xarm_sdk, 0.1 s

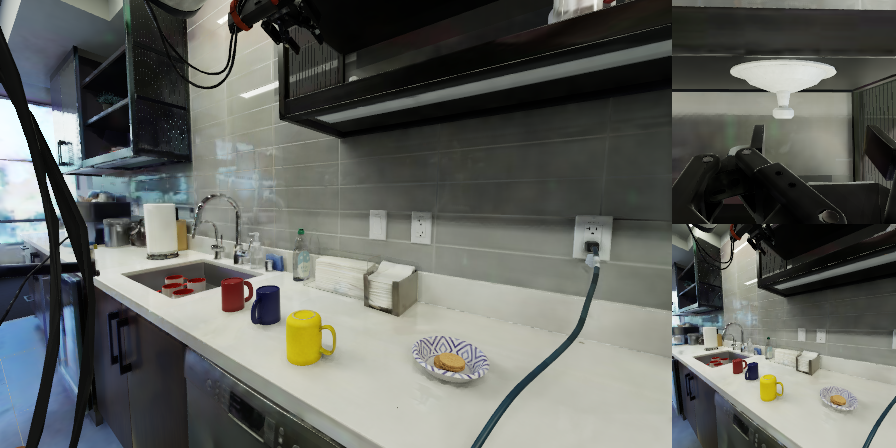R 593 110 741, 92 11 -38, -11 99 0, 76. Camera 109 -429 359, 73 67 -9, 68 -74 0
arm.set_servo_cartesian([593.3, 109.8, 741.1, 179.7, 67.7, -173.8])
arm.set_gripper_position(724)

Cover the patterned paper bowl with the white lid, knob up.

arm.set_servo_cartesian([676.4, 111.9, 732.1, 179.1, 67.9, -174.1])
arm.set_gripper_position(726)
